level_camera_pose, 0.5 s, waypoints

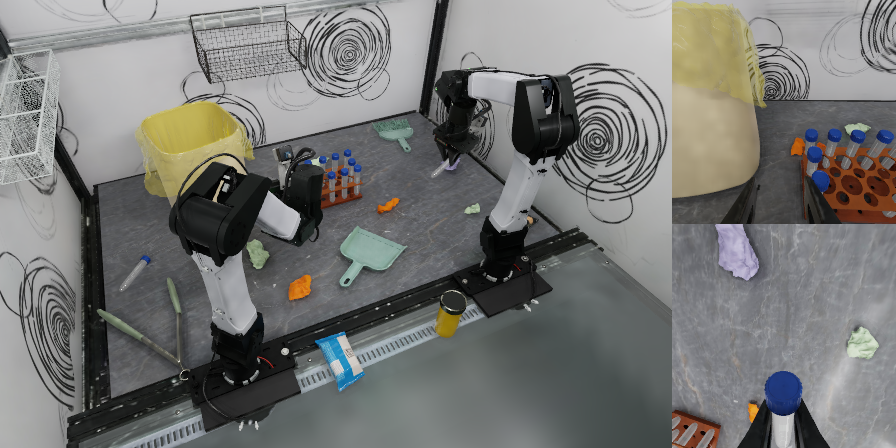R 304 663 940, 4 98 18, 65 11 -75, 13. L -138 624 801, -44 17 88, 90 4 44, 31. Camera 792, 0 69 72, 100 0 0
R576666485504598518565511425013 L465656450456517588590504544031

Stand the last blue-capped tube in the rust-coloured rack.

R544651486515580558580525445000 L427666421470569566595523519031
